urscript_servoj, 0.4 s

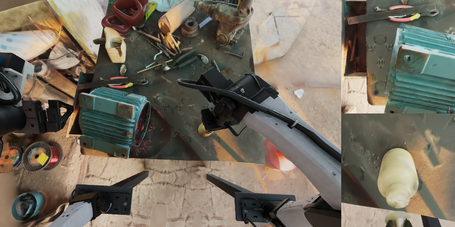R joints 38 113 101 -80 1 24, 292 -86 142, -2 -1 -100, 24 -97 1, 8. L joints 13 77 98 -84 7 11, 276 351 319, 48 -2 -88, -1 -100 2, 92. Camera 175 47 669, 27 3 -96, 4 -100 -2
servoj([0.6553, 1.9692, 1.7638, -1.3969, 0.0117, 0.4205]) # right
rq_move(232) # right
servoj([0.2185, 1.3442, 1.7128, -1.4629, 0.1300, 0.1966]) # left
rq_move(0) # left

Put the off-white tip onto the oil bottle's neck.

servoj([0.6518, 1.9558, 1.6994, -1.3371, 0.0067, 0.4123]) # right
rq_move(255) # right
